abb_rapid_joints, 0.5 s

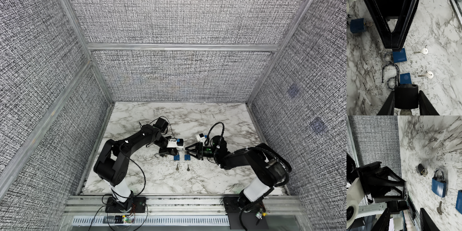R joints 28 97 26 51 -50 75, 259 -24 105, 18 95 -24, -5 -23 -97, 38. L joints -28 98 65 -43 36 68, 258 56 96, -12 -61 -78, -98 18 1, 32. Camera -119 68 887, 64 -1 -77, 0 -100 1
T_ROB_R: MoveAbsJ [28.3,96.6,25.8,50.8,-49.7,75.2], vmax, fine, tool0;
T_ROB_R: g_MoveTo 38.4;
T_ROB_L: MoveAbsJ [-27.6,98.1,64.7,-43.0,36.4,67.8], vmax, fine, tool0;
T_ROB_L: g_MoveTo 32.2;

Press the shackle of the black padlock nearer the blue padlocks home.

T_ROB_R: MoveAbsJ [32.2,101.7,28.2,54.3,-46.0,77.6], vmax, fine, tool0;
T_ROB_R: g_MoveTo 37.8;
T_ROB_L: g_MoveTo 0.0;
